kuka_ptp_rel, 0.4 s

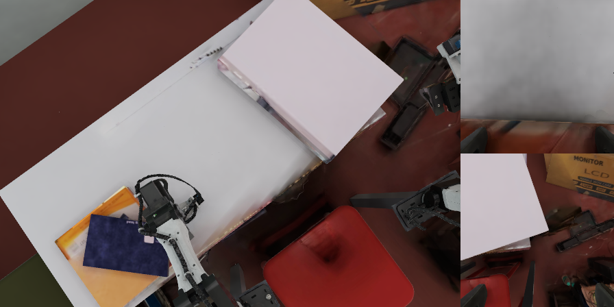R joints -13 77 97 -84 -5 -11, 274 -359 302, 45 -1 -89, -1 -100 1, 94. L joints 4 105 64 -51 -15 82, 301 374 23, -6 25 -97, -98 -20 1, 94. Camera 275 182 1283, 9 -5 -99, -49 -87 0

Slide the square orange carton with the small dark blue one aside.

L: PTP_REL {A1 -0.07, A2 0.08, A3 0.13, A4 -0.12, A5 0.02, A6 -0.33}
